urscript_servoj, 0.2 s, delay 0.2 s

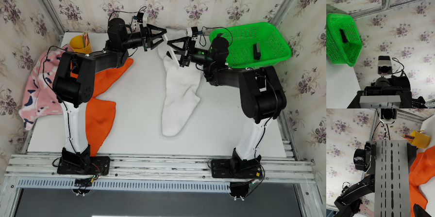R joints 16 113 62 58 -61 83, 414 -27 249, 22 97 7, 26 1 -97, 76. L joints -18 125 84 45 58 -82, 485 1 255, 24 -97 5, -23 -1 97, 37. Camera -150 -3 839, 45 0 -89, 2 -100 1
servoj([0.2794, 1.9779, 1.0882, 1.0067, -1.0597, 1.4441]) # right
rq_move(31) # right
servoj([-0.3072, 2.1839, 1.4746, 0.7905, 1.0203, -1.4248]) # left
rq_move(146) # left

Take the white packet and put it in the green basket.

servoj([0.2809, 2.0129, 1.0987, 1.0219, -1.0531, 1.4662]) # right
rq_move(212) # right
servoj([-0.3064, 2.1830, 1.4729, 0.7885, 1.0189, -1.4237]) # left
rq_move(255) # left
